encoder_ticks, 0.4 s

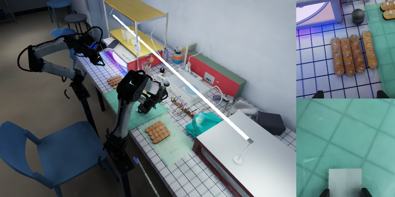R joints 22 115 66 -45 -35 -96, 265 -102 16, -26 51 -82, 89 46 0, 34. L joints -7 38 45 -59 2 3, 196 281 193, 61 -10 -79, -18 -98 -1, 56. Camera -133 -806 907, 39 60 -70, 84 -55 -1
2294,3352,2801,1531,1655,950,34,1967,2483,2560,1380,2068,2079,56

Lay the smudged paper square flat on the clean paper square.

2287,3309,2868,1431,1663,969,30,1967,2483,2560,1380,2068,2079,56
